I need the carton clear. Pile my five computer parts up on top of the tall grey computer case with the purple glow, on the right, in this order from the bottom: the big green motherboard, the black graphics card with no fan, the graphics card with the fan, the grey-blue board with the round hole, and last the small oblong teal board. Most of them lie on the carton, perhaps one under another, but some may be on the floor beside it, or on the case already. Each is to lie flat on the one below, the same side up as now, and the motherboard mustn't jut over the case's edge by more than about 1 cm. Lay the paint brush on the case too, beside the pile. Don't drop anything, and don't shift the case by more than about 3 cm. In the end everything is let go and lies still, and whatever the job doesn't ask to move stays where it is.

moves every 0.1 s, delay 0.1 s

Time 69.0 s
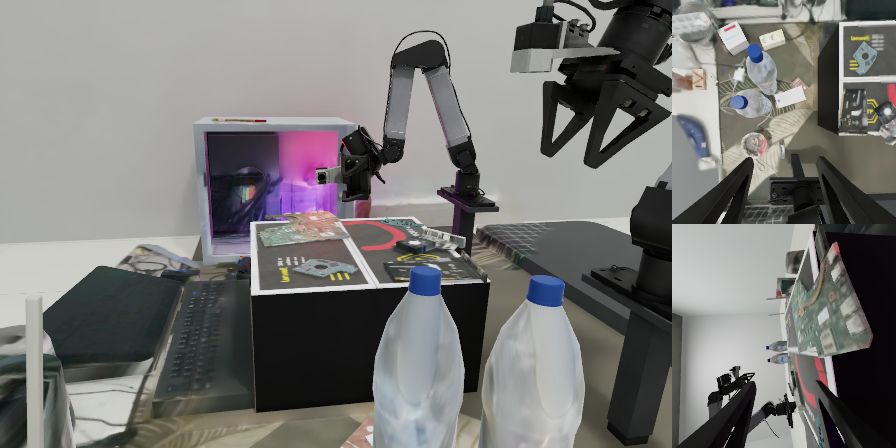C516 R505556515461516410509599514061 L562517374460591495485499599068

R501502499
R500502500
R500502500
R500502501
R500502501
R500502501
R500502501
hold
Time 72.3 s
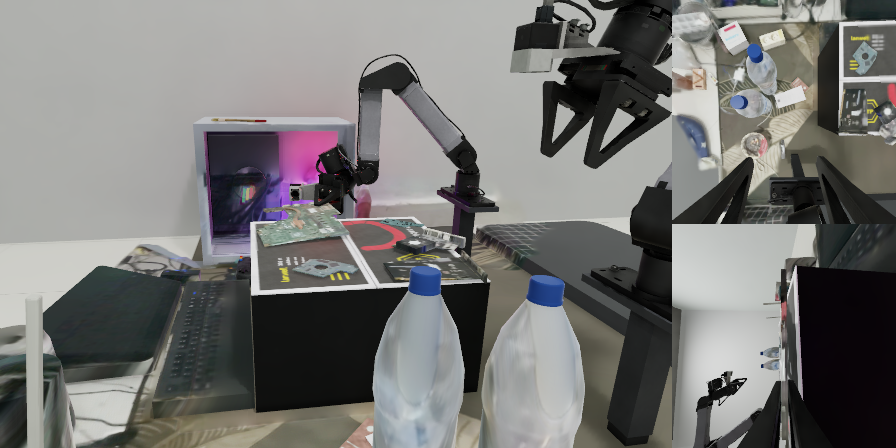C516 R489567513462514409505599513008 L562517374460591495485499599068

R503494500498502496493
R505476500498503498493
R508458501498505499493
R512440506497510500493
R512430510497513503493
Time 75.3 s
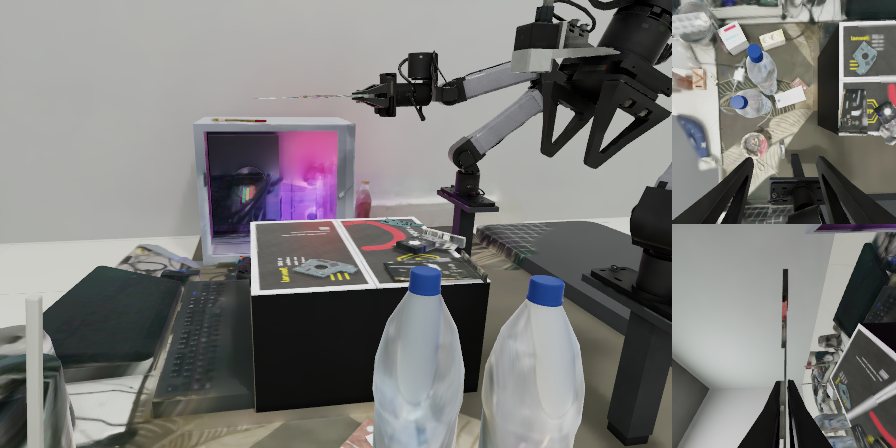C516 R510503533407503463503600498008 L562517374460591495485499599068

hold
R500502501
R500502501
R500502500
R500503500
R500502500
R500502500
R500502500
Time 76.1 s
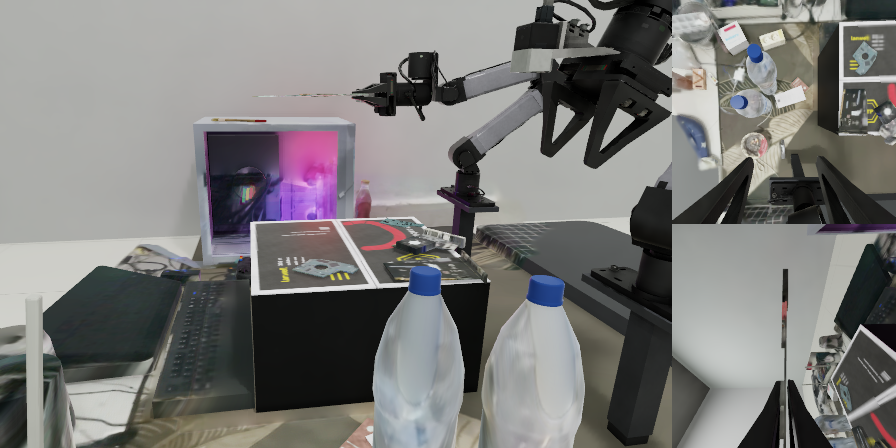C516 R510503533407502463503600498008 L562517374460591495485499599068

R500502500
R500502500
R501504515500507499493
R502505531500514499493
R503506532500515499493
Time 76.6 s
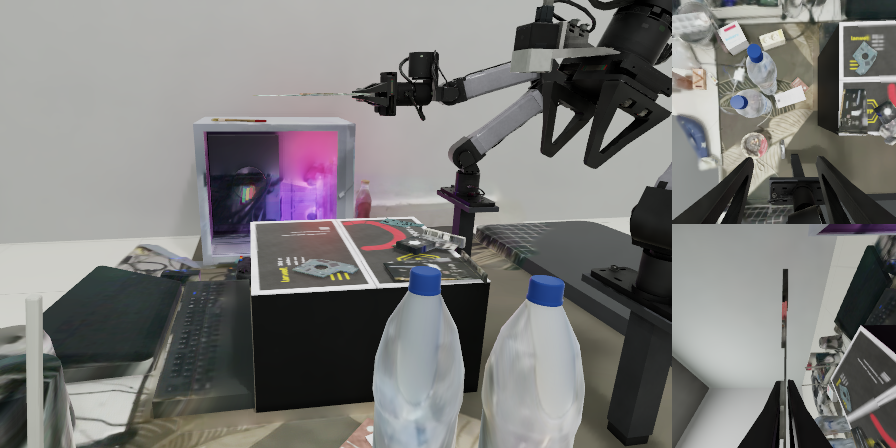C516 R510501534406500465501600499008 L562517374460591495485499599068

R502512541499519497493
R501520544498521495493
R500525538498518493493
R500527542498520493493
R501525544497521493493
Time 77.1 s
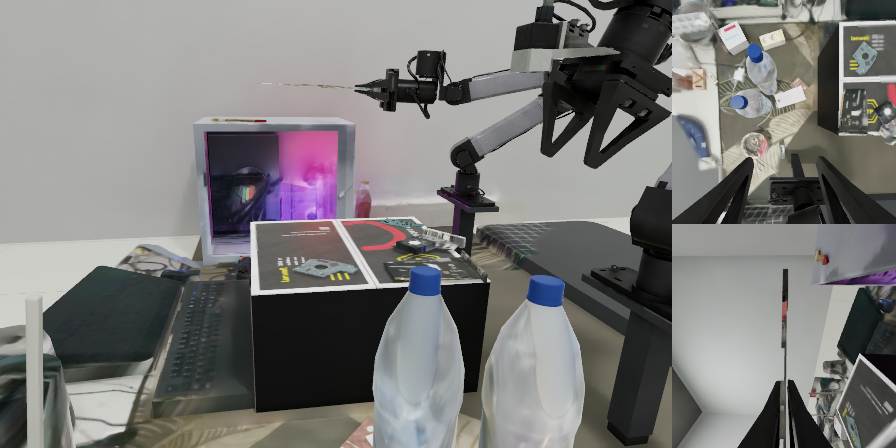C516 R511500549401497488497600500008 L562517374460591495485499599068

R502523539498518494493
R503521542497520495493
R503521544497521495493
R503520538498518495493
R503519542498520496493
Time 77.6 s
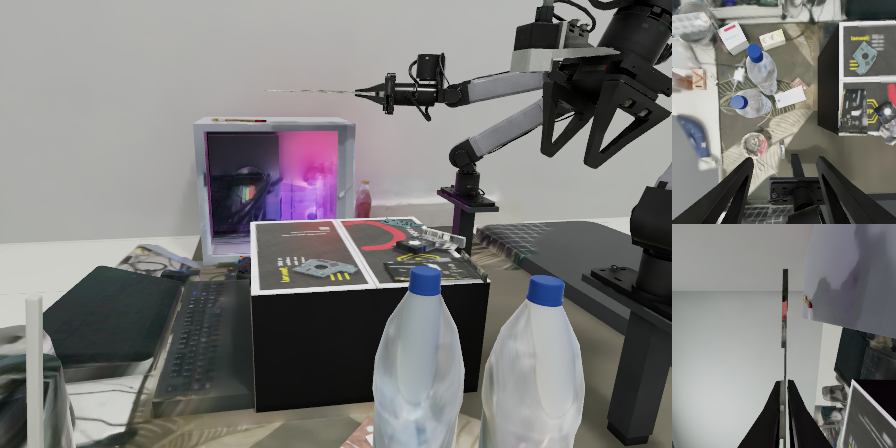C516 R513502563401499513499600500008 L562517374460591495485499599068

R503520545497521496493
R502519540498518497493
R503517543498520498493
R504516546499522499493
R505513539499519500493
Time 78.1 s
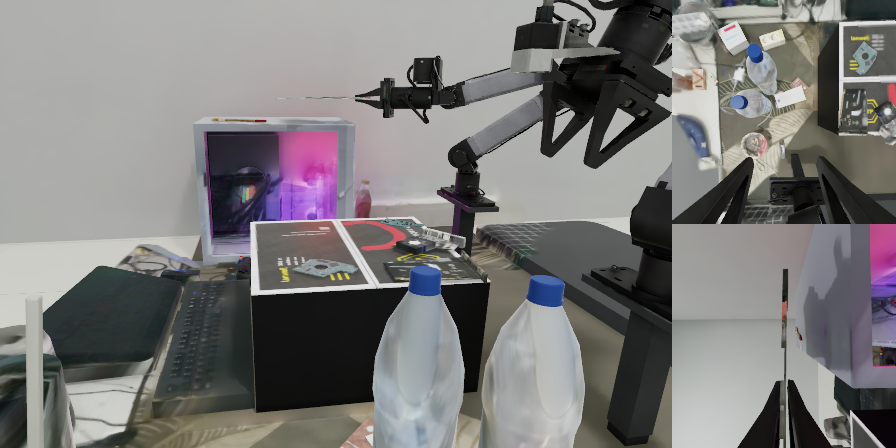C516 R513507577406504534503600498008 L562517374460591495485499599068

R506517536500517501493
R506522530500514502493
R504525525500512502493
R504525517500509502493
R504518510501505503493
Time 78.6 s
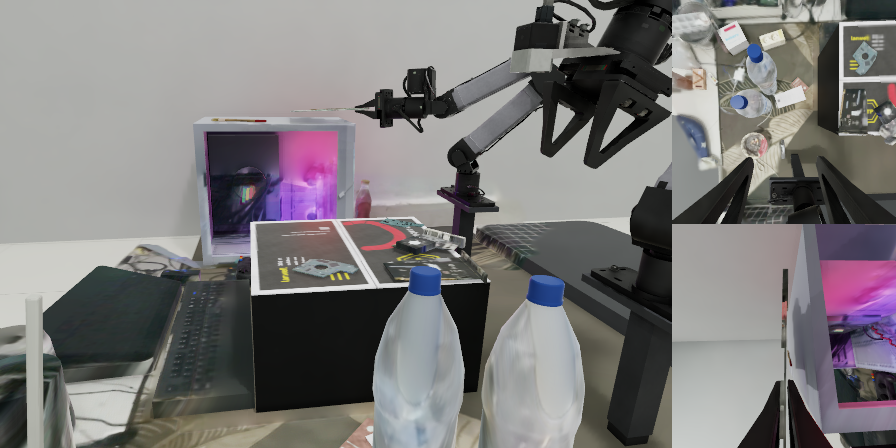C516 R514516587413507549505600496008 L562517374460591495485499599068

R504512507502503504493
R503509505502502504493
R503509505501502503493
R503510504501502502493
R504511504
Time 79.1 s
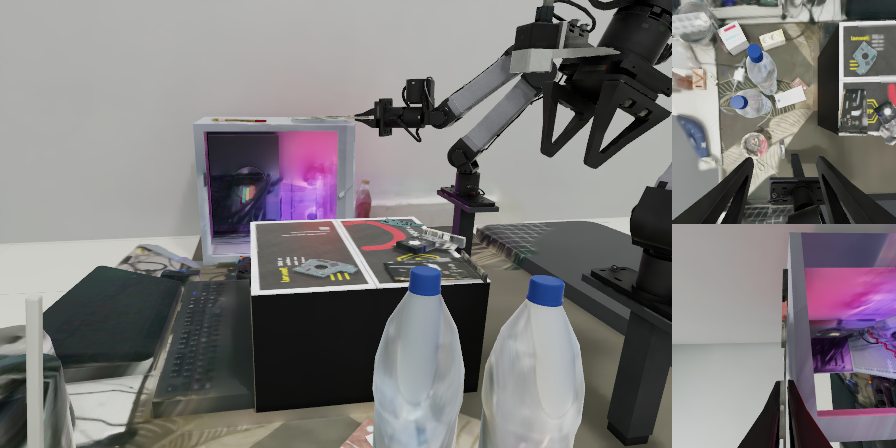C516 R514519588414504551503600497008 L562517374460591495485499599068

R504513504
R504515504
R504513503
R504512503
R505511503
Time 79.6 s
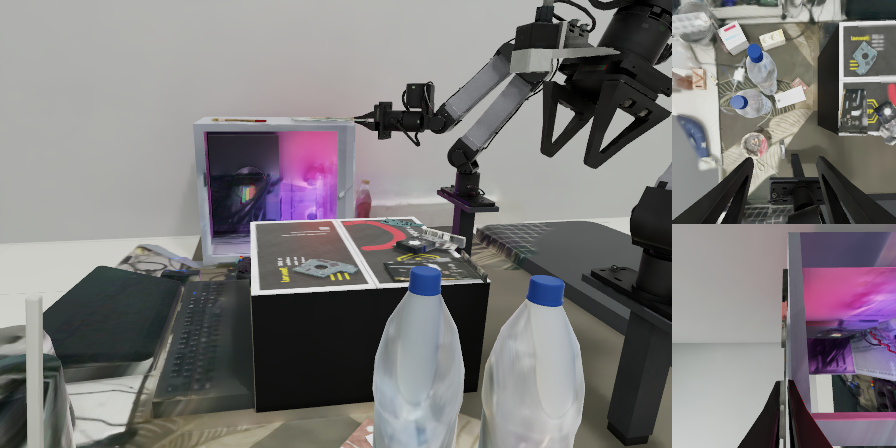C516 R514521588414502551501600498008 L562517374460591495485499599068

R504510503
R504510503
R504510503
R504510503
R503509503
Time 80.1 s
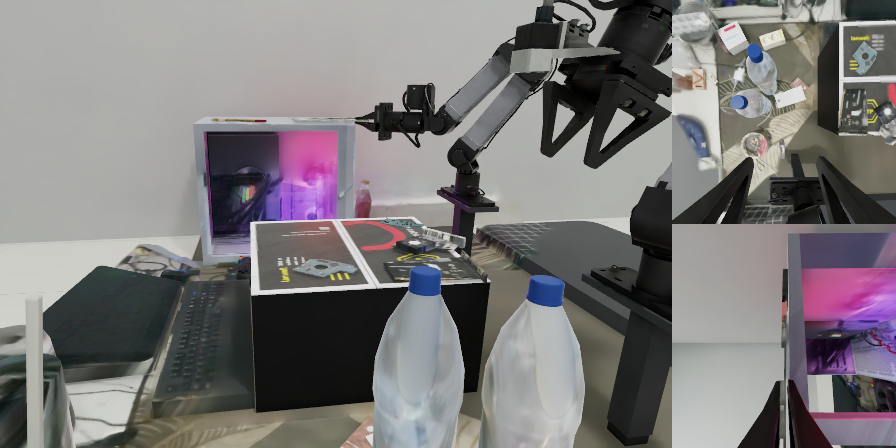C516 R514521588414501551500600499008 L562517374460591495485499599068

R502508502
R501507501
R501507501
R501506501
R501506501
R500506500
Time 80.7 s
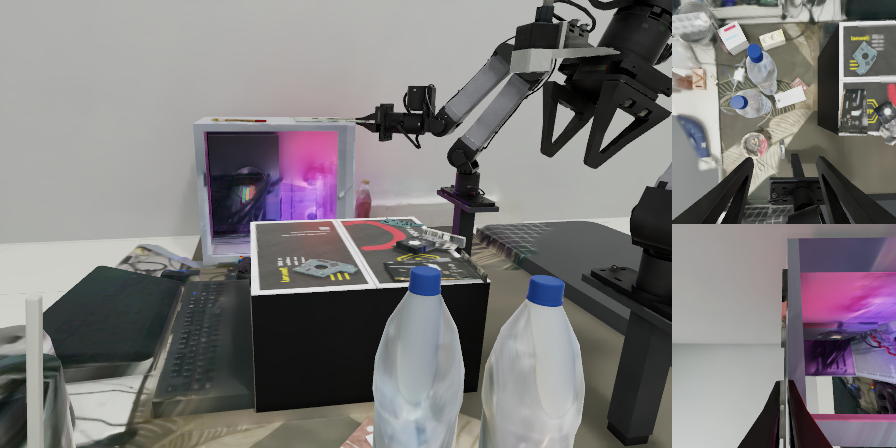C516 R515522589415500552500600499008 L562517374460591495485499599068

R500506500
R500506500
R500506500
R500506500
R500506500
R500506500
R500505500
R500505500
R500505500
R500505500
R500505500
R500505500499500499540
R500505500499500499540
R500504499499500499531
R500501499499499500505
hold
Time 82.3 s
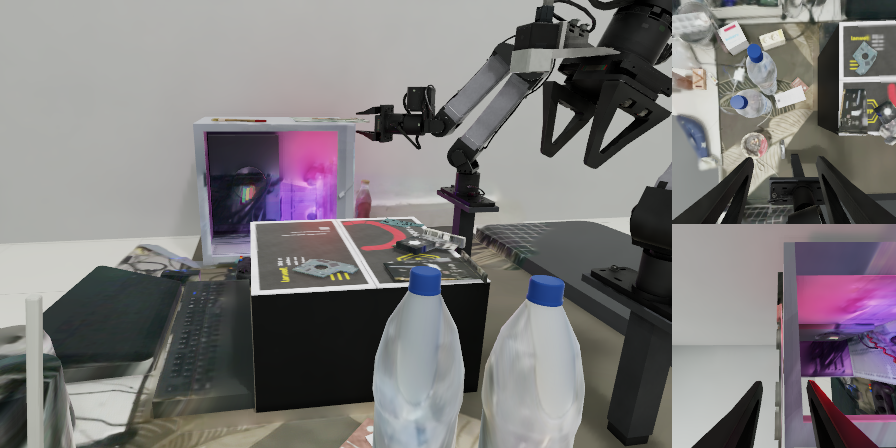C516 R515523589415502553501600498049 L562517374460591495485499599068

R499500498
R499499497
R499499497
R499499497
R499499498
R510498510500506500500
R520497521501512500500
R519498520501511500500
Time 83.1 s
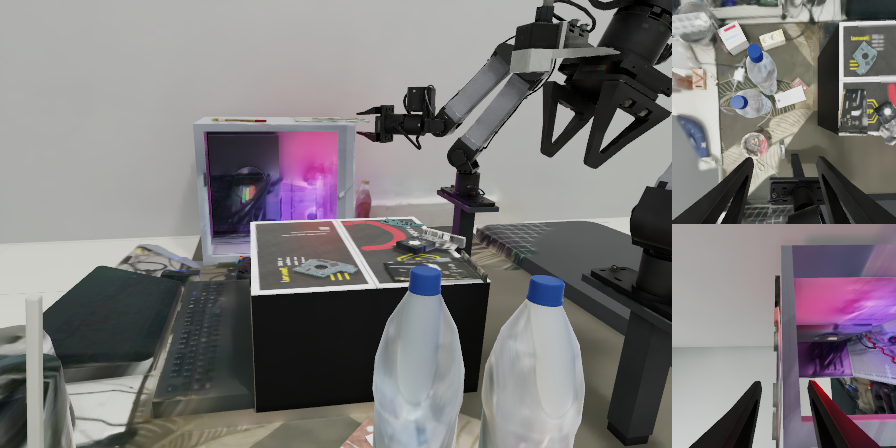C516 R517522591417502556500600498049 L562517374460591495485499599068

R523501526500514499500
R526503529499517499500
R522501525500515499500
R512501527500516499460
R503501531500518499460
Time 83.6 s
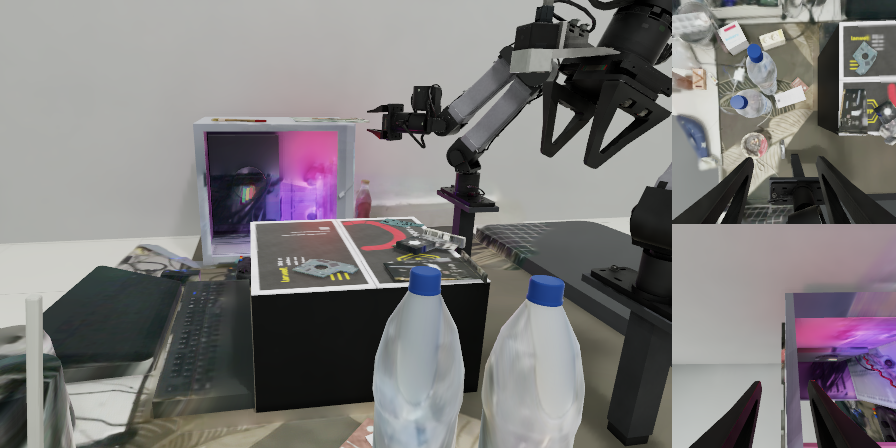C516 R525522600427501568500600498031 L562517374460591495485499599068

R500497538501522500470
R498486542503524503490
R499472531507518507500
R500467519508512509500
R492473508507507508500
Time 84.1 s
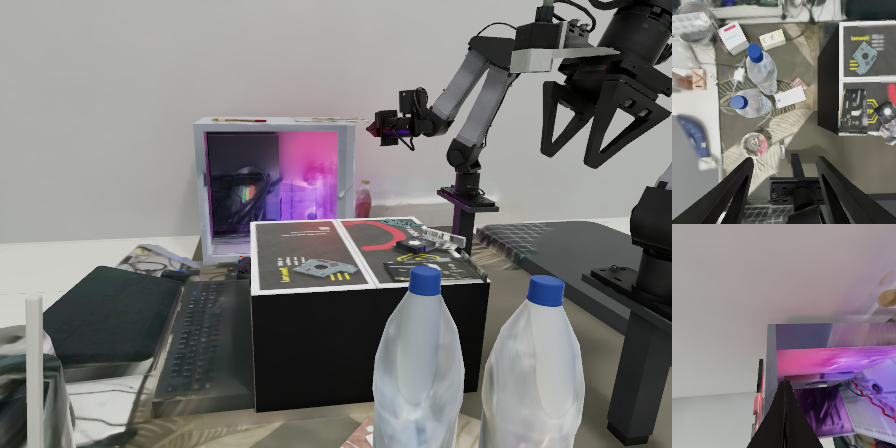C516 R525528611444509582506600493000 L562517374460591495485499599068

R481479503505504506500
R471482500504503505500
R472482501504503505500
R481482502504504505500
R483482502504503505500
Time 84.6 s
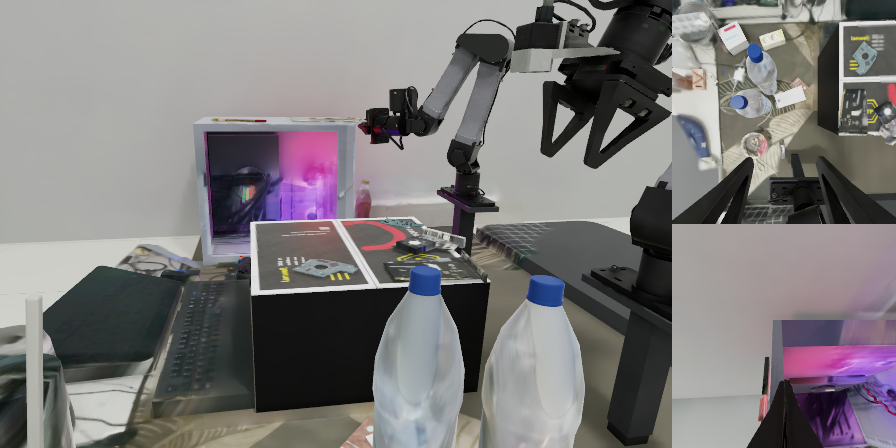C516 R517527611445507583505600495000 L562517374460591495485499599068

R483483501504502505500
R480484500504501505500
R481485499503501504500
R485486499503501504500
R486486499503500504500
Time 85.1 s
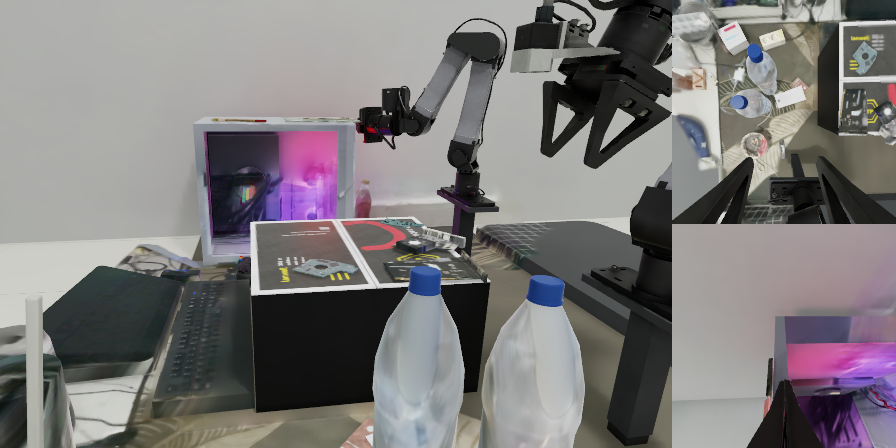C516 R513525611447506584504600496000 L562517374460591495485499599068

R485488500503500503500
R483489499503500503500
R482489498503500503500
R486489498503500503500
R489489499502499503500
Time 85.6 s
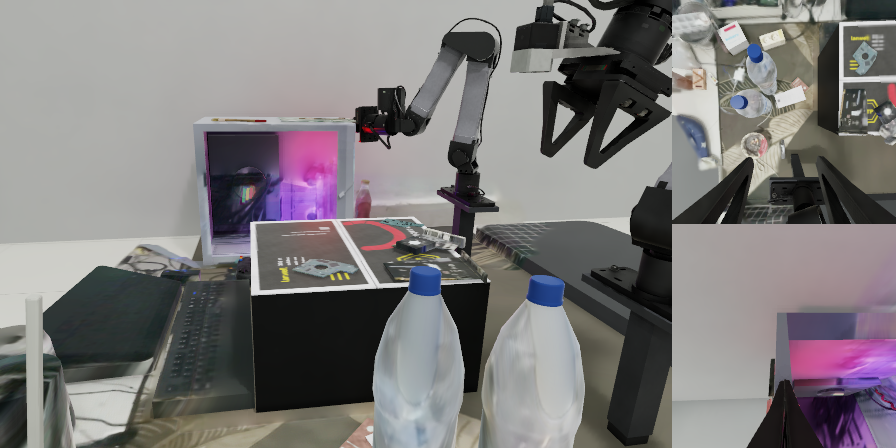C516 R510525610447505585503600496000 L562517374460591495485499599068

R491489499502499503500
R491489500502499503500
R491489500502499503500
R490489499502499503500
R492491499502499502500
R494495499
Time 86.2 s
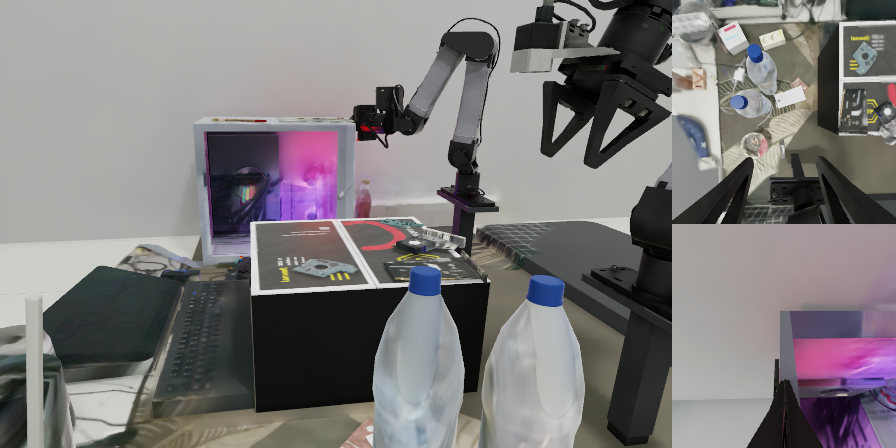C516 R509524611448504585502600497000 L562517374460591495485499599068

R497496499
R497496499
R497497498
R497497498
R497498498
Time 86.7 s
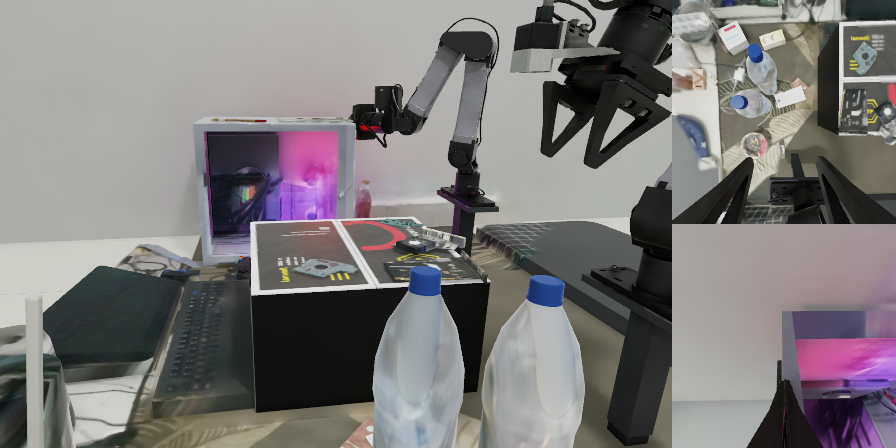C516 R509523611448503586501600497000 L562517374460591495485499599068

R497498498
R497498498
R497498499
R508493500
R519488502
R518477502
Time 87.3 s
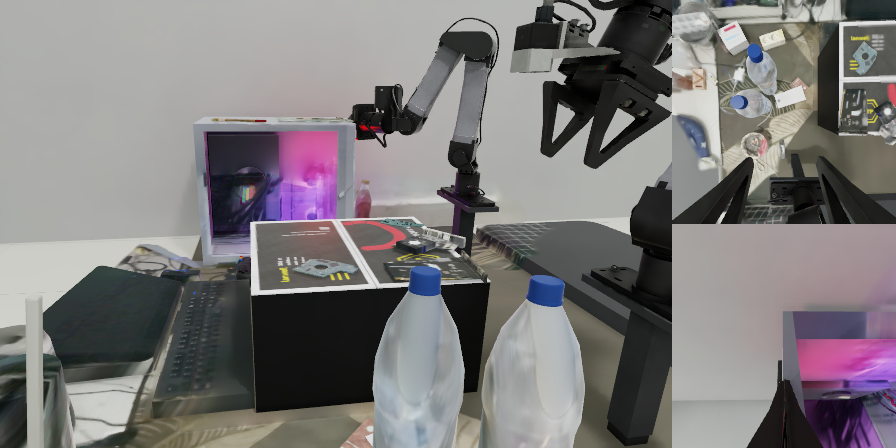C516 R509521610446501584499600499000 L562517374460591495485499599068

R517476502
R514484506497503493500
R511488508495504491500
R512482494499499485540
R514476478502495480540
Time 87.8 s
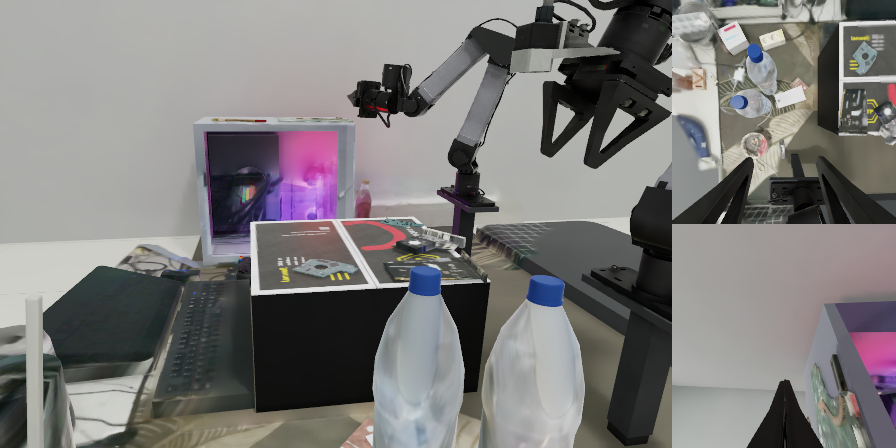C516 R510502608442494582493600503014 L562517374460591495485499599068

R515478463506491476540
R512486456507489473540
R509511457507489470540
R508527461506491469526
R508534467506494472510
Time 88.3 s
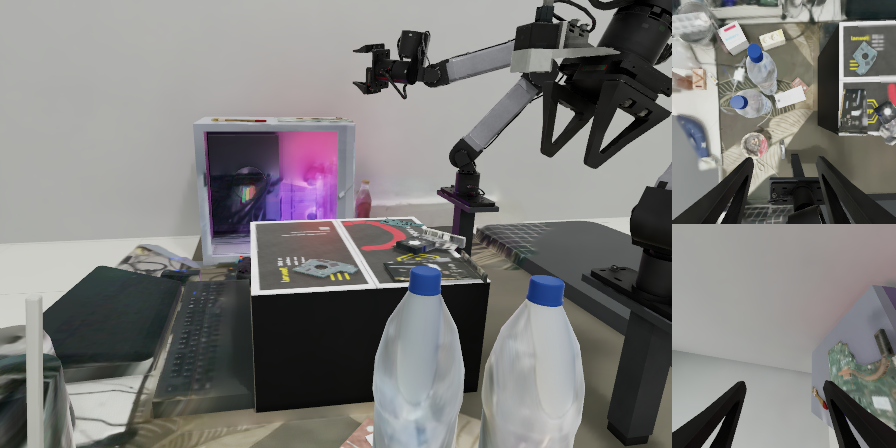C516 R512485589427493568506598517088 L562517374460591495485499599068

R510534468507495474500
R513532470508497477500
R515531472508499478500
R516534474509500479500
R516537476510501479500
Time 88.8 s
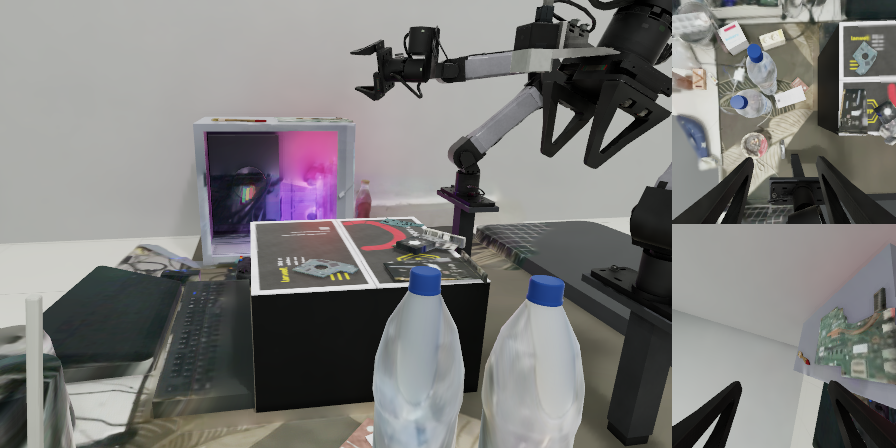C516 R512489569414501551518594530091 L562517374460591495485499599068

R517537477510502480500
R516535491509506482500
R515538493509506482500
R515538490511505482500
R515539481512502481500
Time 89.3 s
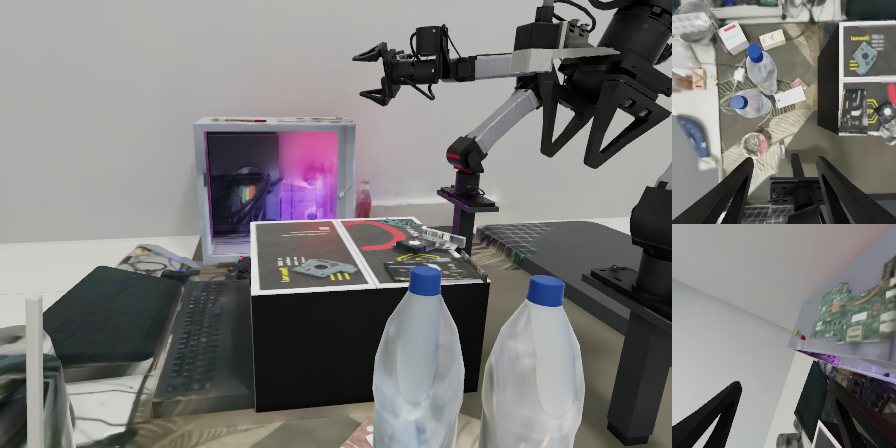C516 R513493554409507541524589539091 L562517374460591495485499599068

R514535490511504484500
R514535494512506484500
R512536491513506484500
R511537481514502483500
R511530492511505487500
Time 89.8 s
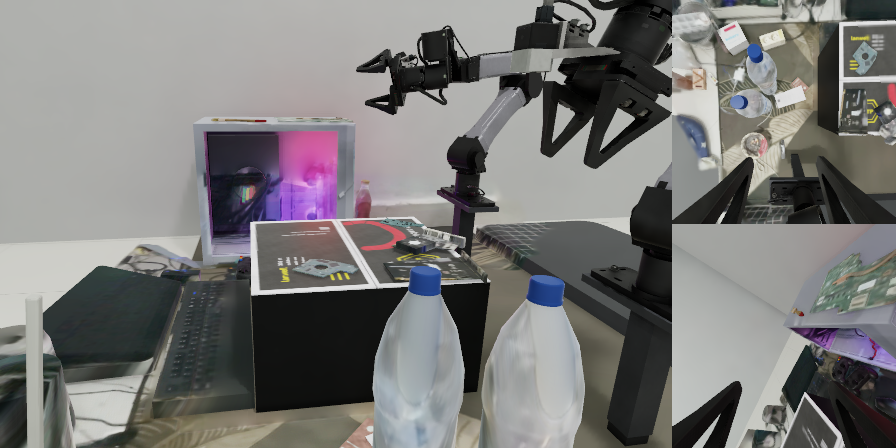C516 R515500538406516529529580552091 L562517374460591495485499599068

R511526495510506489500
R511525493511505489500
R511526485512502488500
R510525495511505490500
R510524496512505490500
